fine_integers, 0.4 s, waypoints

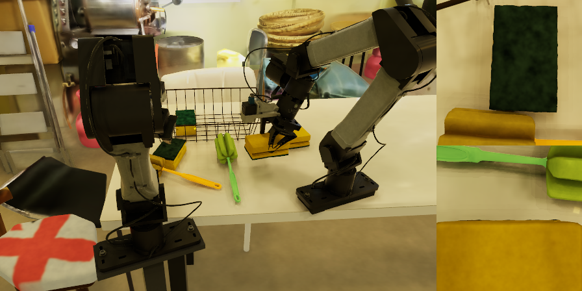R 174 -128 77, 6 41 -91, 99 -12 1, 54. L 251 155 114, 42 -25 -87, -55 -83 -3, 86. Camera -505 286 557, 79 -32 -53, -37 -93 0
17373,-12849,7732,-21093,-18803,-4721,5412,25134,15519,11394,27989,-8571,7507,8626

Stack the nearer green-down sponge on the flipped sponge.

17514,-12807,7938,-21007,-18804,-4812,4144,25511,14154,10835,27233,-8808,7734,8750
